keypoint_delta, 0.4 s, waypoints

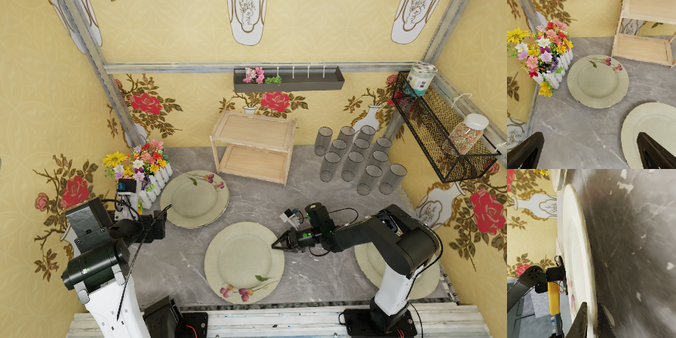R 67 847 354, -91 40 -10, 38 91 15, 8. L -281 567 323, 2 61 79, 100 -1 -2, 89. Camera 887, -1 77 64, 100 1 0

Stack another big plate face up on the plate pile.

R504486498502506503496492500 L500500500505500500496501501
